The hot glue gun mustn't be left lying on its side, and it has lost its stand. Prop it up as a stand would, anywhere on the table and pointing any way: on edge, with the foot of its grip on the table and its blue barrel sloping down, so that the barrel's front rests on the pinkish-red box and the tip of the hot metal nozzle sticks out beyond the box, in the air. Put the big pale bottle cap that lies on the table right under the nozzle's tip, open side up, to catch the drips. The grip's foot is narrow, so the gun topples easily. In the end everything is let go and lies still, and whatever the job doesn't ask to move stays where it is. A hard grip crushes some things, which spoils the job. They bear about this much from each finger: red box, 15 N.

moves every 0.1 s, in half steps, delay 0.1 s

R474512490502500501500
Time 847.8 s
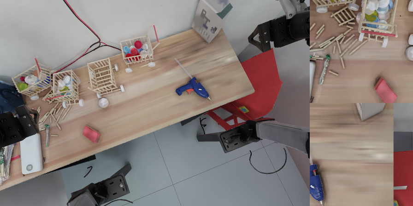C577 R580610322483589542593500537092 L415610261484589543593499536092

R450524480505500503500
R454518480507502503500
R453506482515506505500
R451502487520512505500
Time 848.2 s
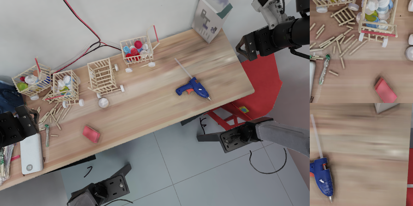C577 R572616318481590540592501540092 L415610261484589543593499536092

R434514480520510505500
R452506490517512506500
R456504495518516509494
R451506496520516509494
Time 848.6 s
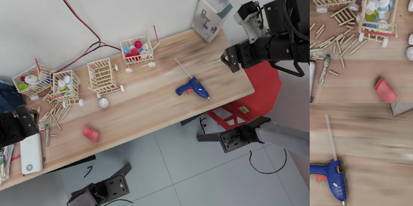C577 R562621314481588543591500541089 L415610261484589543593499536092

R436514485520512509500
R452504493518514509500
R454500498517516510500
R448502497519518511500
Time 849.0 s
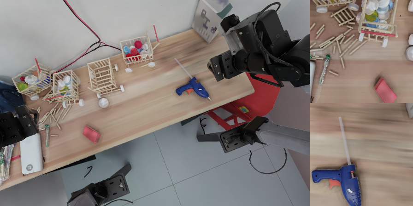C577 R553626310480586546591499542086 L415610261484589543593499536092

R434514489520514509500
R450510494516514508500
R450510498515516510495
R443514499517516510495
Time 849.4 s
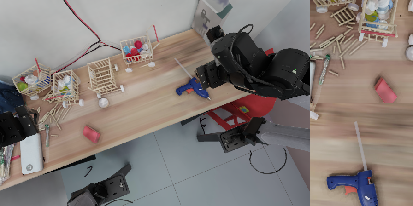C577 R543629305478584550591499541084 L415610261484589543593499536092

R430524489516514508500
R447516495514512507500
R447512499515514510500
R444514497517516510500
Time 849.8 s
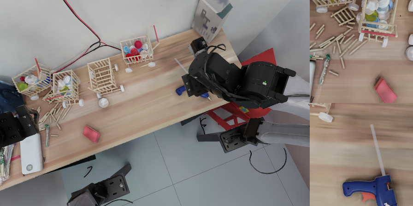C577 R533634302478581554591498541082 L415610261484589543593499536092

R428522488517512510500
R445518494514512509500
R447516495515514510495
R441512494517514510495
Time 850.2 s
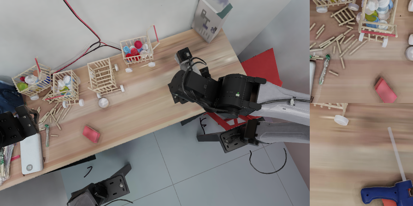C577 R524639298477579557592498540079 L415610261484589543593499536092

R427520485517510510500
R444512493514510509500
R443504495515512511500
R435502493516512512500
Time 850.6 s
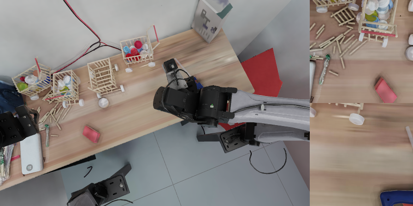C577 R515645294478577560592496540077 L415610261484589543593499536092

R418506485518510513500
R435498491515508514500
R435496493517510515495
R431496491517510515495
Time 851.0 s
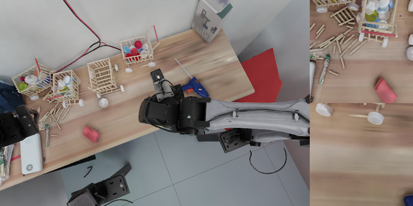C577 R506650290477575563592495540076 L415610261484589543593499536092

R415504484517508515500
R434502489515508511500
R438500490516508512500
R432498490515508514500
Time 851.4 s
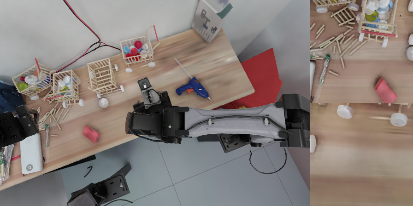C577 R496655287476572565592495539072 L415610261484589543593499536092

R417506483518508513500
R436506485515508511500
R440508487515508510495
R437506488517508510495
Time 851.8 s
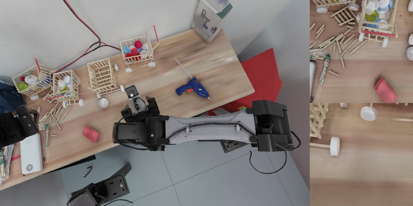C577 R485659283474568568592496539070 L415610261484589543593499536092

R422510483519508511500
R441508485516506508500
R443510484516506508500
R439508484516506508500
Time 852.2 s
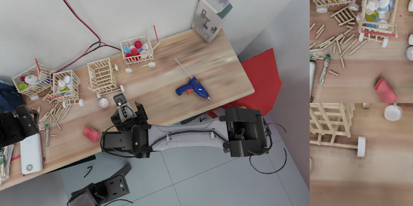C577 R475664279472565571592497538068 L415610261484589543593499536092

R429512482516508508500
R448514484515506505500
R464514487515506501500
R475508492516506499500
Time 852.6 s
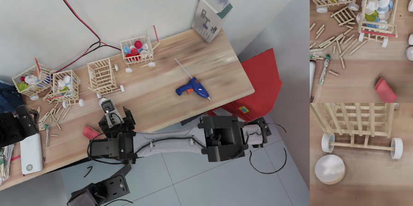C577 R463668275469561573593501538068 L415610261484589543593499536092

R471504495515506501500
R478508494514506498500
R487508496513506495500
R493506497512506494500
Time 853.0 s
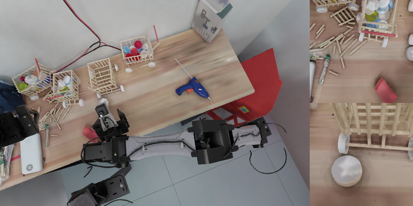C577 R457669274468558575593503537068 L415610261484589543593499536092

R496506498512506493500
R498504499512504493500
R497506496512504494500
R499508497512504493500
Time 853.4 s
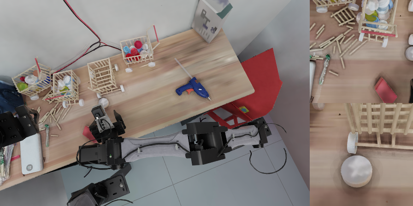C577 R454670273468558575593503537068 L415610261484589543593499536092

R501506498512504494500
R504502500512504494500
R510500503512504494500
R509498504512504494500
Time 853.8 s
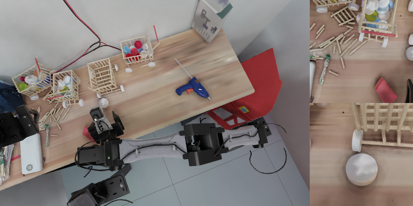C577 R453671272468557576593502537068 L415610261484589543593499536092

R510500503512504494500
R510500503510504494500
R510500503509504495500
R508500502506504496500
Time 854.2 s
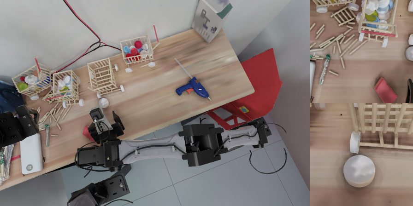C577 R454671272470555578593500536068 L415610261484589543593499536092

R505500503
hold
hold
hold
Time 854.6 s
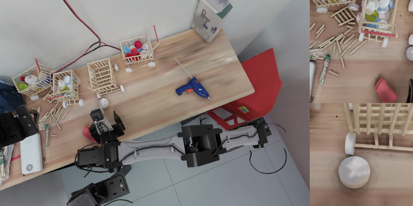C577 R455671273472554579594498535068 L415610261484589543593499536092

hold
hold
R489510515
R479522530
R468536549
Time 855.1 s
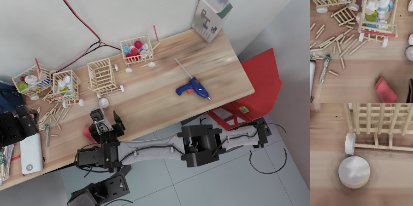C577 R454672273472554579594498535068 L415610261484589543593499536092

R460546565
R458548578
R458546575496498505500
R459542562495494506500
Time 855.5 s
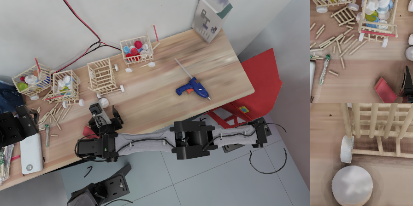C577 R451680283475553581594494533068 L415610261484589543593499536092

R457536548495492506500
R464522529495492506500
R470510517495494506500
R478500509495494506500
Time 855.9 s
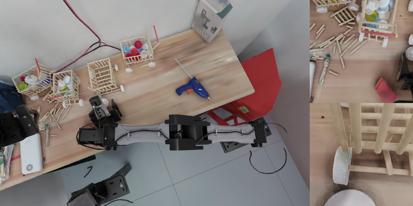C577 R448685288474553581594495534068 L415610261484589543593499536092

R483500507495494506500
R485502508495496506500
R488504507496496505500
R492504507496498503466
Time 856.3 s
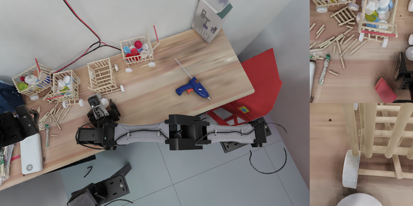C577 R446685288472554580594497535068 L415610261484589543593499536092

R497504507497498501466
R498504504497498501482
R500504500498498499492
R504504497498500499492
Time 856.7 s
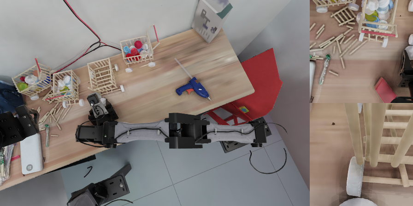C577 R445685289471553579593498536042 L415610261484589543593499536092

R505504498498500499492
R507488490
R510472483
R515448474
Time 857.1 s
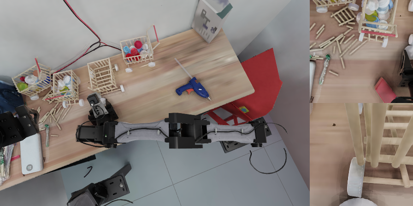C577 R445685289471553579593499536042 L415610261484589543593499536092

R517424464
R515424469
R507426472
R499432479501500507490
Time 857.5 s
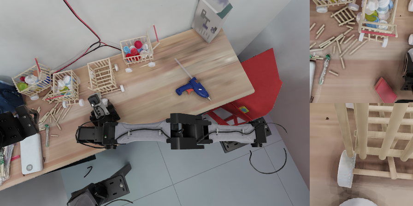C577 R448683287473556578593494536042 L415610261484589543593499536092

R496436485501502507490
R495436487502502510490
R493434488501502512490
R492440489503502512490
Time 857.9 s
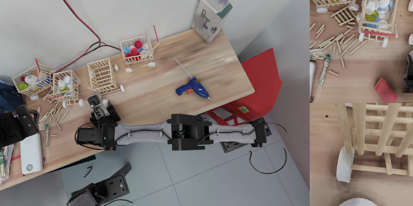C577 R449682287474557578593494536042 L415610261484589543593499536092

R493450492504500511490
R495470497504502506490
R501490503
R504506506
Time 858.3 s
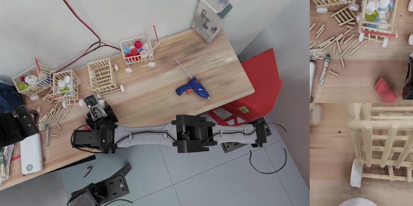C577 R447673285470555578593500536042 L415610261484589543593499536092

R506516505
R505518504
R503518504
R504518502
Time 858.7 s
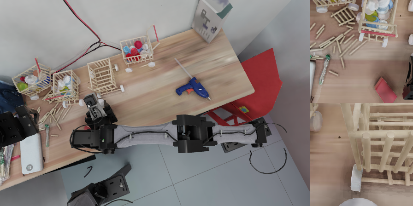C577 R447673285471554579594499535042 L415610261484589543593499536092

R504518502
R504518502
R504518502
R504516502
R518510500492500503490
R531502499484500510490
R549482495471502524490
R540428490461504545490
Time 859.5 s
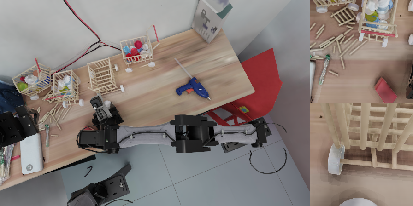C577 R454682285476558578593492535042 L415610261484589543593499536092

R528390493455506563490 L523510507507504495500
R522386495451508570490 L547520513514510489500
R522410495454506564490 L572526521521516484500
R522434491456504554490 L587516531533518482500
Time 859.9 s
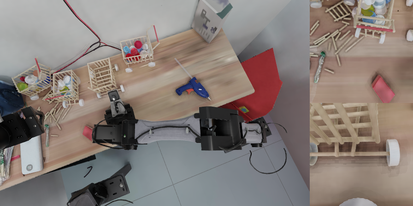C577 R467671284467566567594517529033 L420616261489590543594495533092

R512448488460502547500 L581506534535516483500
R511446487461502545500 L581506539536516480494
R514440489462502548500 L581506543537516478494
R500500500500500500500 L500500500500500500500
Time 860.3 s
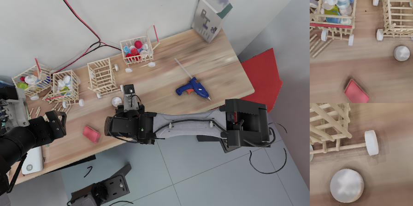C577 R474669284460572558592534521031 L432621263501585553596484524087

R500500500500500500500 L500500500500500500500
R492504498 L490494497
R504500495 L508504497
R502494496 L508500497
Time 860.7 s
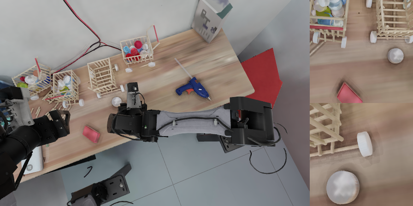C577 R474670285462571559592534520031 L432621264500585553595484526087

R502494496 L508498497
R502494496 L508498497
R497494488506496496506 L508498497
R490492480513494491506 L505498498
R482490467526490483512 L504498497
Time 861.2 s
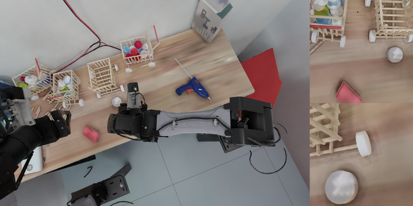C577 R475670284463571560593532520037 L432621264501585553596484525087

R471488459533488478509
R472492462536488475514
R478494472536492475509
R488494483534494476505
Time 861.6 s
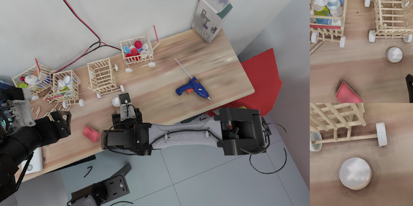C577 R470669277464565567593520530054 L432621263500584554596484525087

R495494493524496483500
R495494496521498484509
R493494492520498485509
R486494487520496485505
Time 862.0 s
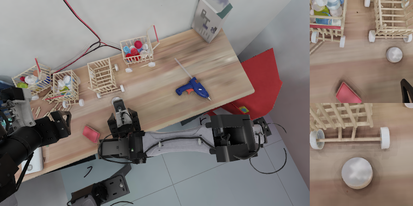C577 R469668276467561572594512533061 L432621263500584554596484525087

R488498483519494484500
R490498484519494484500
R492498489515496487500
R496498494511496490500
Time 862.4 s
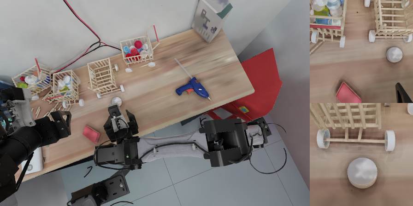C577 R467668273469556576593504535063 L432621263500584554596484524087

R497498496508498493500
R496498498507498495500
R496500498505498494500
R495500497504498495500
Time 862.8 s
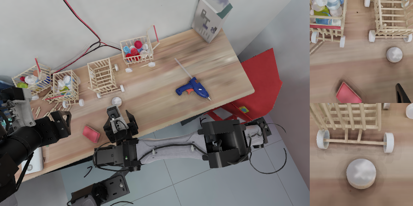C577 R467667273469555578593502536063 L432621263500584554596484524087

R497502496
hold
hold
hold
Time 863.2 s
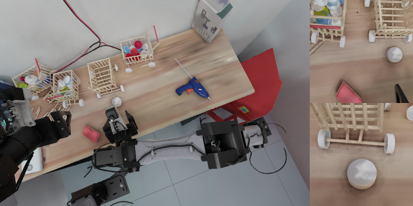C577 R467667273470555578593500536063 L432621263500584554596484524087

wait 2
R490518522500502500505
R482536542502502501505
R475554561502502501508
R473558571500504504506
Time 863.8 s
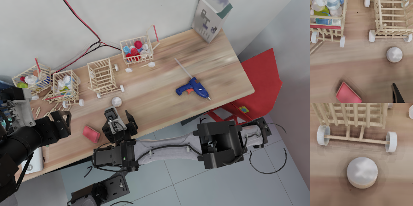C577 R466672275471554579593496537070 L432621263500584554596484524087

R473552571499504506500
R479540550497502505500
R478534536497498507500
R477528529496498509500
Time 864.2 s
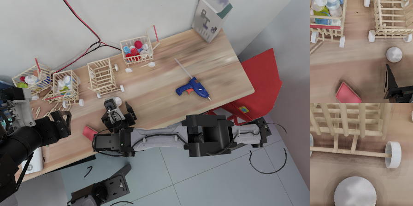C577 R464678284474553581594494535073 L432621263501584554596484524087

R477526529494498508500
R482530529494498508500
R483526525492498507500
R483520523494498508500
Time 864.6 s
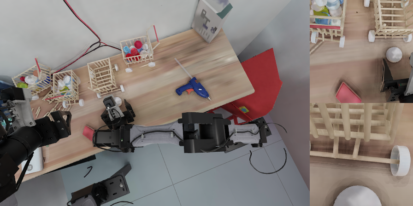C577 R462681287473553581593494535073 L432621263501584554596484524087

R484520519494500508500
R484522519494500508500
R485520522492500507500
R482510518493500510500
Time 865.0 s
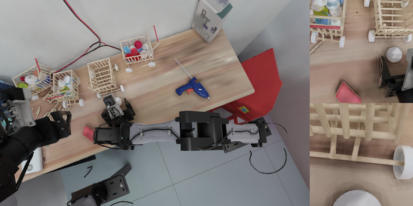C577 R462684288474553581593492535073 L432621263501584554596484524087

R481502516492500512500
R483502512492498512500
R484502510492498512500
R486504511493500510500
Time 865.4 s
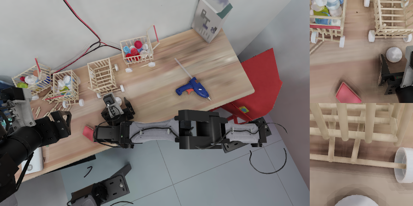C577 R461684289474553581593493535073 L432621263501584554596484524087

R489504510493500510500
R491504509494500508500
R494502504497500507500
R496504498
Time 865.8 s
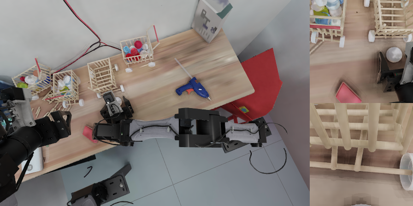C577 R459684291471554579594498535073 L432621263501584554596484524087

R500504496
R504506497
R505506498
R505506498
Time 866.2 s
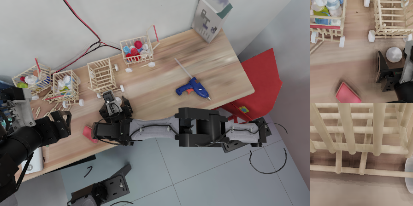C577 R459684291470554579594499535073 L432621263501584554596484524087

R505504498
R504502497
hold
hold
